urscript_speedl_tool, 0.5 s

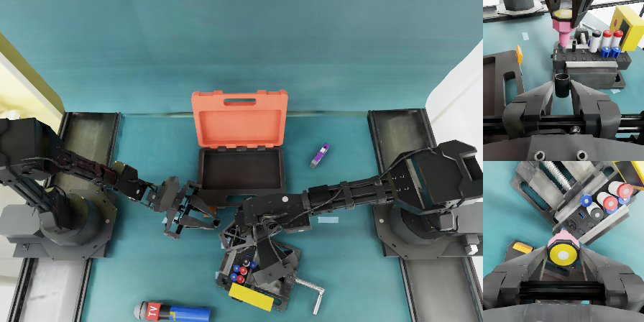R 18 744 150, 3 100 1, -90 3 -44, 42. L -90 792 193, 90 30 -32, -34 1 -94, 21. Camera 873, -2 91 42, 100 2 0

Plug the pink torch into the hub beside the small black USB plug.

speedl(in_tool([0.000, -0.001, 0.009, 0.00, 0.00, 0.00]), a=5) # right
rq_move(255) # right
speedl(in_tool([0.000, 0.000, 0.000, 0.00, 0.00, 0.00]), a=5) # left
rq_move(255) # left
